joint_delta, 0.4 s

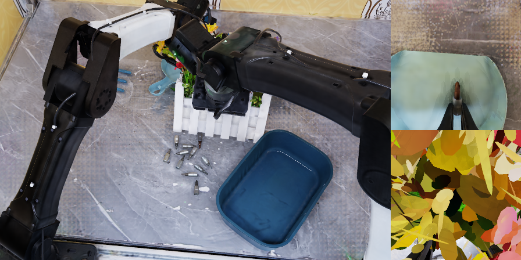R joints 49 112 92 -55 18 50, 322 -13 128, 41 -2 -91, -7 -100 -1, 54. L joints -25 143 118 -46 3 5, 502 64 20, 27 -17 -95, -50 -87 1, 10. Camera -118 -4 726, 52 5 -85, 9 -100 -1

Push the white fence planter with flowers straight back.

R509419334667533401471 L500500499500500500490
